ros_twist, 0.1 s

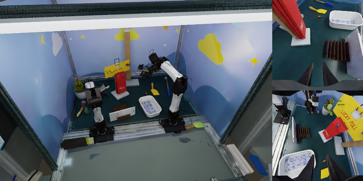R 280 -73 331, 20 70 -69, 96 -1 28, 33. L 274 247 164, 30 -68 -67, -92 -38 -3, 26. Camera -795 143 1051, 77 -12 -62, -15 -99 0

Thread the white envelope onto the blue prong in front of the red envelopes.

right_twist: {linear: {x: 0.000, y: 0.000, z: 0.000}, angular: {x: 0.00, y: 0.00, z: 0.00}}
right_gripper: {position: 0.033}
left_twist: {linear: {x: -0.097, y: -0.013, z: -0.003}, angular: {x: 0.63, y: 0.27, z: -0.02}}
left_gripper: {position: 0.032}
